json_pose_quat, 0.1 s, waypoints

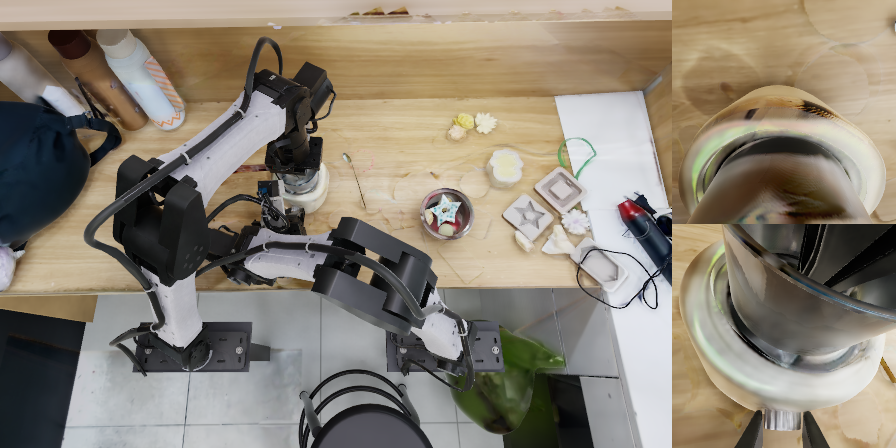R 270 55 46, 78 -29 -56, -13 -94 31, 22. L 342 45 91, 3 -1 -100, -9 -100 1, 0. Camera -22 -38 796, 34 1 -94, 0 -100 -1
{"right": {"position": [0.270, 0.055, 0.046], "rotation": [0.169, 0.883, 0.011, 0.439], "gripper": 0.022}, "left": {"position": [0.342, 0.045, 0.091], "rotation": [0.006, 0.999, -0.043, 0.015], "gripper": 0.000}}

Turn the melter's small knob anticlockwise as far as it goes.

{"right": {"position": [0.270, 0.056, 0.046], "rotation": [0.222, 0.868, 0.045, 0.443], "gripper": 0.017}, "left": {"position": [0.337, 0.048, 0.082], "rotation": [0.005, 0.999, -0.042, 0.006]}}
